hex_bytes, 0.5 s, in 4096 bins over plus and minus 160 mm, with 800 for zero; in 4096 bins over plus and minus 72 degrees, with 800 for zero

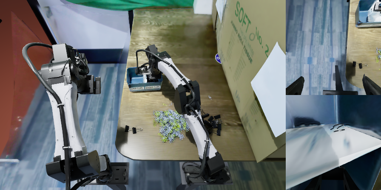R 52 797 704, -4 91 41, -2 -41 91, 32. L -237 545 416, -3 88 48, 100 2 3, 92. Camera 866, -2 82 57, 100 2 0

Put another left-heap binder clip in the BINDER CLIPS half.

7F98077F57FF8008017DA800800800800800800000
